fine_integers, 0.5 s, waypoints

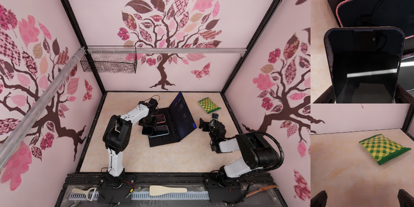R 370 -301 92, 95 -7 -30, -8 -100 -3, 93. L 340 133 69, 9 0 -100, -16 -99 -1, 74. Camera -124 90 870, 64 -1 -77, -1 -100 0
36997,-30060,9155,25164,-1333,18417,9260,34032,13290,6896,-31249,2490,-1446,7434

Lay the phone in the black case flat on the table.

37002,-30061,9168,25160,-1335,18423,9260,28395,20686,8124,-29007,13229,-1851,5506
